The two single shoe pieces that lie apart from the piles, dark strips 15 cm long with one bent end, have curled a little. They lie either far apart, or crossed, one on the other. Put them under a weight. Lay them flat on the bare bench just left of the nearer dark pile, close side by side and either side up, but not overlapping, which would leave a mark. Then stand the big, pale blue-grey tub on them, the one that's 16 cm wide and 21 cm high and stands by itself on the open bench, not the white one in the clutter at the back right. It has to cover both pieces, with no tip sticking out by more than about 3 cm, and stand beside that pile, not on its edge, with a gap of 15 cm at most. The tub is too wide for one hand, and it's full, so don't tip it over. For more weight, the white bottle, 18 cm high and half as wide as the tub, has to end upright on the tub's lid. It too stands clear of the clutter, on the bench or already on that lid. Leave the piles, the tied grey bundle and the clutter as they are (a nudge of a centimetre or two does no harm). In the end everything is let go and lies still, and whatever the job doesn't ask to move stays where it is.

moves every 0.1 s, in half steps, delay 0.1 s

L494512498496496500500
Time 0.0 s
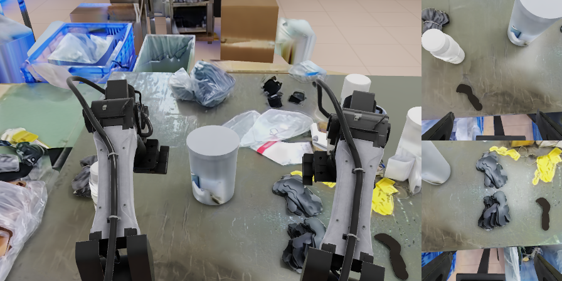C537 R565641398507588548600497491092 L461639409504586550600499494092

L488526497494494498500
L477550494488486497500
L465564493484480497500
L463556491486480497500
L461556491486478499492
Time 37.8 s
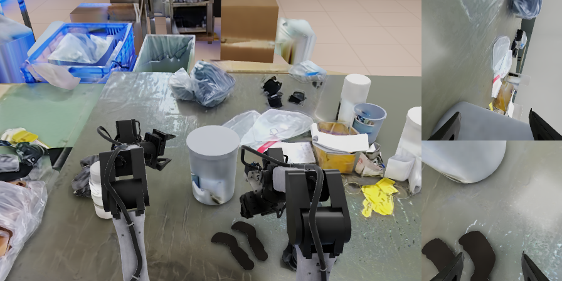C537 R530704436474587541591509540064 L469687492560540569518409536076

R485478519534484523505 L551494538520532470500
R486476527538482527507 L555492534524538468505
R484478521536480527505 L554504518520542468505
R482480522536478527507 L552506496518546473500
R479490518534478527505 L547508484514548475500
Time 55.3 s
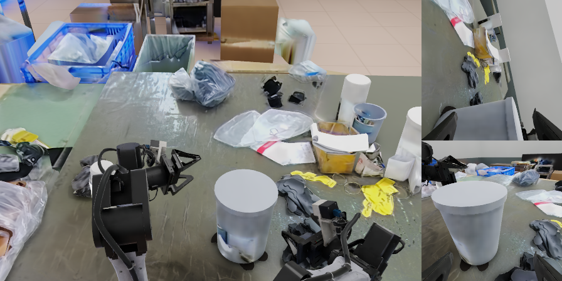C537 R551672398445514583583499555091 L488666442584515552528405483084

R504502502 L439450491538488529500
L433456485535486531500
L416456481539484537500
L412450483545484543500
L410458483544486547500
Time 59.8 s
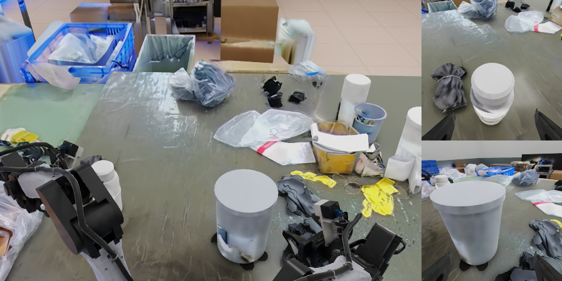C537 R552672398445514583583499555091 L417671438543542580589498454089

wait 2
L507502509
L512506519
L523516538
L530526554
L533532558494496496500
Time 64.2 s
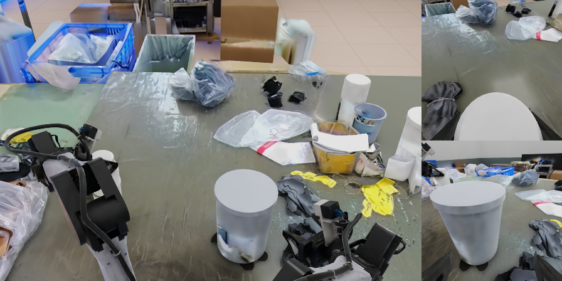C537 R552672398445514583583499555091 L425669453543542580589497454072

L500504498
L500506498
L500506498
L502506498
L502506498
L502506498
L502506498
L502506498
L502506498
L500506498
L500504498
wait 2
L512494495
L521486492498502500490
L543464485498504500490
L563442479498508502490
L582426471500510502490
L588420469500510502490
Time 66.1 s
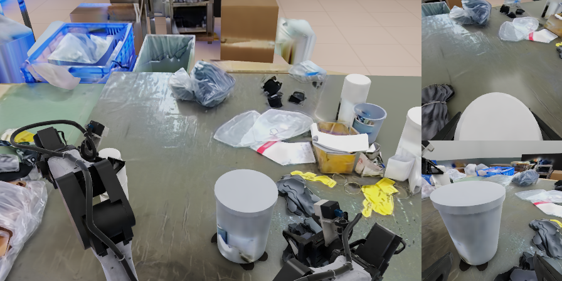C537 R552672398445514583583499555091 L435662449547543577586496450072

L590422469500510502490
L590428469500508502490
L586430471500508502490
L582430471500508502490
L580428476502508504490
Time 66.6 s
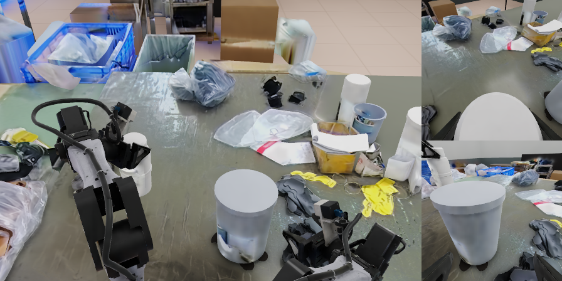C537 R552672398445514583583499555091 L454646442554542573581500441072

L577418482506508506490
L575402484511508507490
L575392484515508507490
L577392482516510505490
L579398482516510505490
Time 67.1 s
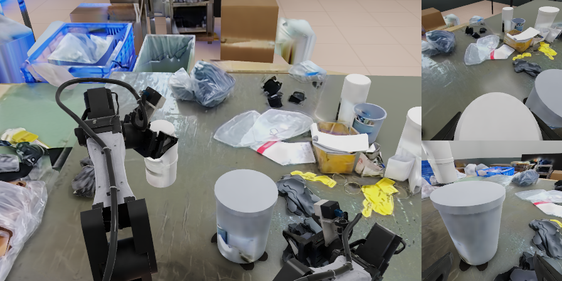C537 R552672398445514583583499555091 L474631436561540568573505432072

L585410481512510501490
L587416481508512501490
L581434482504510500490
L573446488502508498490
L566462493498506498490
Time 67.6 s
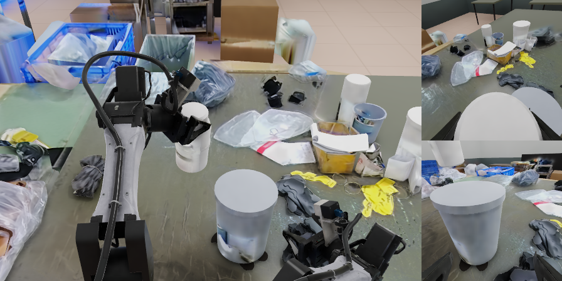C537 R552672398445514583583499555091 L497616429573535559560510421072

L566472495494506498490
L568482497490508501490
L568494501488508501490
L569510507484506501490
L569522509482506503490
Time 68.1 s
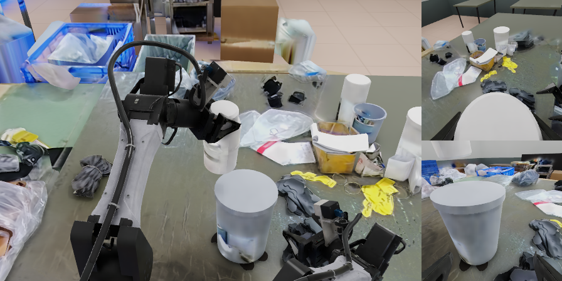C537 R552672398445514583583499555091 L513612421580536547548506413072

L561524511482504503490
L547534514486500505490
L535538517490498505490
L528544520490496505490
L514556523488494505490
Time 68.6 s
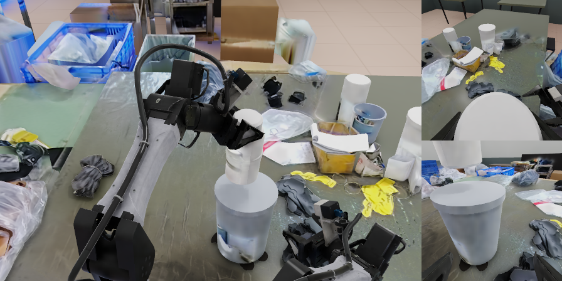C537 R552672398445514583583499555091 L525617418584540537541500409072

L504554524490492505490
L498546522494490504490
L497534516496490502490
L495522512498492502490
L497514510498492502490
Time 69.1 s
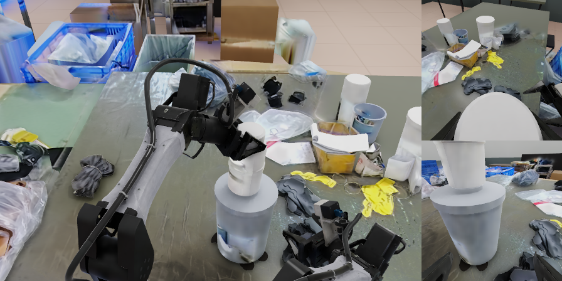C537 R552672398445514583583499555091 L525625420583542537541497409072

L497516512500492502490
L497520514500492502490
L497522514498492502490
L497518514496492502490
L497514514496494504490
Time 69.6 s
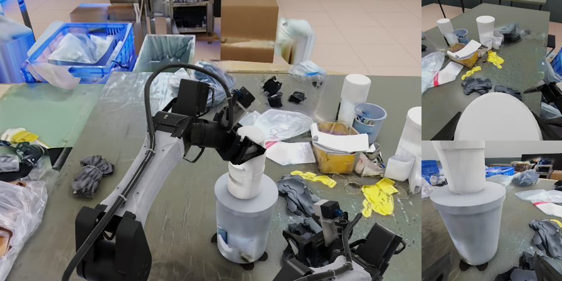C537 R552672398445514583583499555091 L525627419583541537542498409072

L497514516496494504490
L497514516496494504490
L497512516496494504490
L497512516496492504490
L497512516496494504490
L499512516496494504490
L499512514498494504490
L499510514
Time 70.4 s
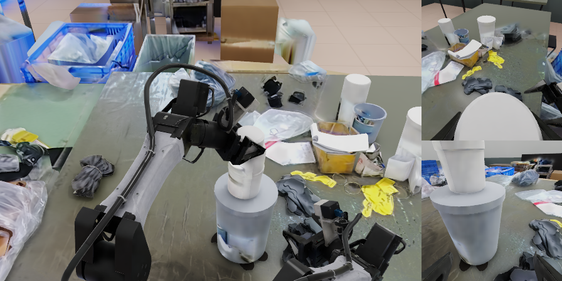C537 R552672398445514583583499555091 L525627419583541538543498410072

L499510512
L499510512
L501508508
L500508506
L498508506
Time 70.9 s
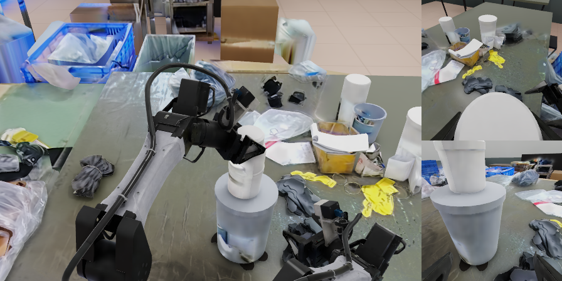C537 R552672398445514583583499555091 L525627420582542538544497410072

L498508506
L498508504
L498508504
L498506504
L498506504500500502514
L498504504500500502505
L500500500500500500514
L501486488500502496508
L501472484500504494510
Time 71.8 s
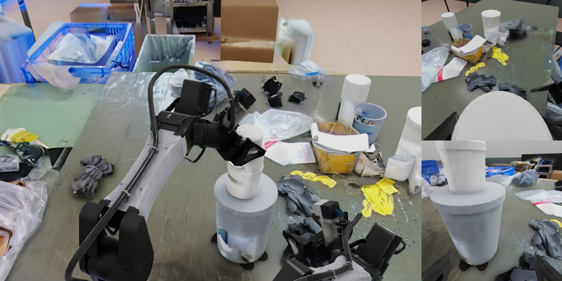C537 R552672398445514583583499555091 L525630423580545540546499411087

L499460482500504494505
L490432479500504494500
L484410475501504492500
L474394472503504492500
L464392471503504490500
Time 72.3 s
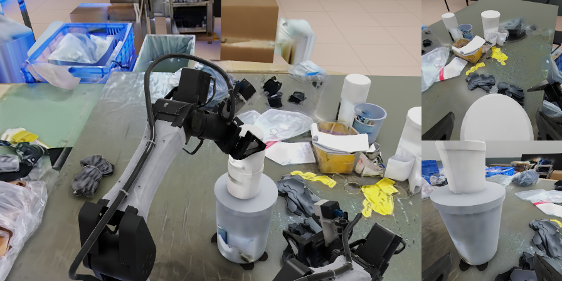C537 R552672398445514583583499555091 L522620421579547540546499411091

L470414470503506490500
L478436474503508490500
L490462475499510490500
L496474480499508490500
L502480480497508490500
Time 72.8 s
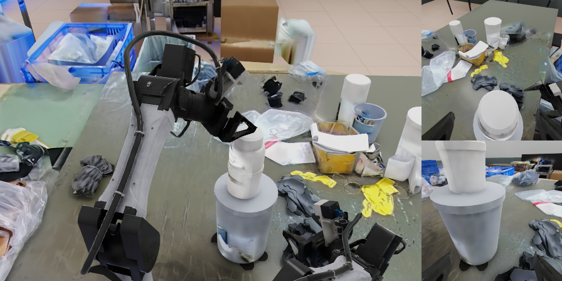C537 R552672398445514583583499555091 L517611419579546541546501411091

L502480480497506490500
L500480480497506490500
L500480480497506490500
L501482482497504490500
L503486486497504492500
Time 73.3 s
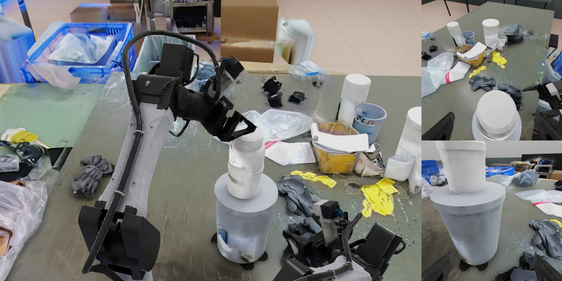C537 R552672398445514583583499555091 L517609418581544539544499410091

L501490488
L499492492
L498494494
L498494494
L498496496
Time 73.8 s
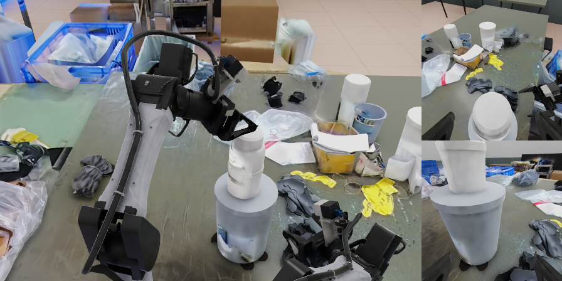C537 R552672398445514583583499555091 L518609417582542538543497410091

hold
hold
hold
hold
hold
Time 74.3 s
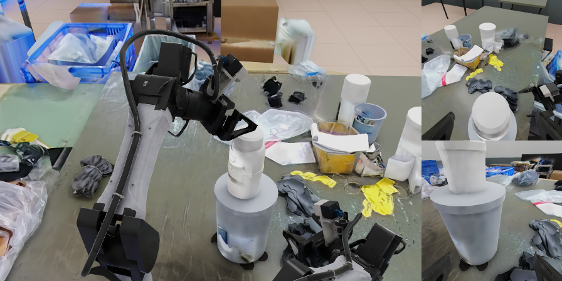C537 R552672398445514583583499555091 L518608417582542538543497410091

hold
hold
hold
hold
hold
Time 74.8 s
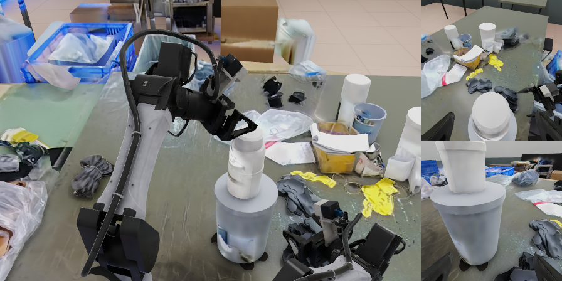C537 R552672398445514583583499555091 L518608417582542538543497410091

hold
hold
hold
hold
hold
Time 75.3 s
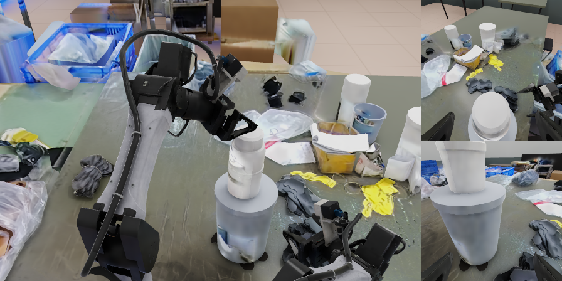C537 R552672398446514583583499555091 L518608417582542538543497410091

done
